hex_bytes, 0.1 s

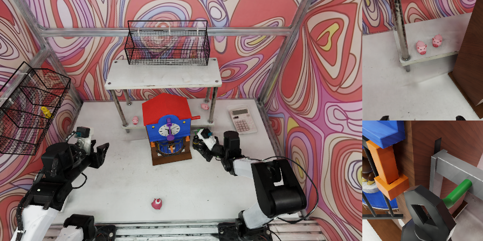R 69 757 471, -78 35 52, 56 -1 83, 28. L -312 617 382, 22 42 88, 97 0 -24, 50. Camera 873, 0 78 63, 100 1 0

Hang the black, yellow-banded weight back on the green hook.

7FB800804800800800FFF80080080080080080069D
